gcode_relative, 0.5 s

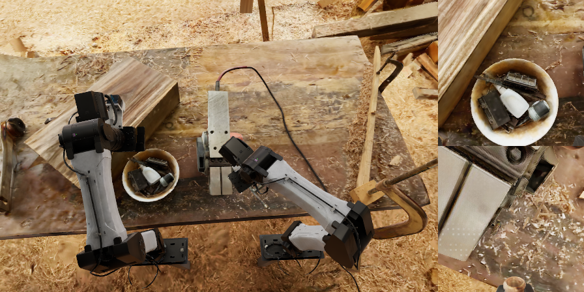R 199 -72 146, 23 4 -97, 53 -85 9, 14. L 273 272 297, 45 -1 -89, -1 -100 1, 95. Camera -105 10 971, 46 -1 -89, -4 -100 -1

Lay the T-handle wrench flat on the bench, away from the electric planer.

T1 G91 G1 X24.8 Y-48.2 Z-18.5 A0.2 B-0.3 C-10.0 S0.0
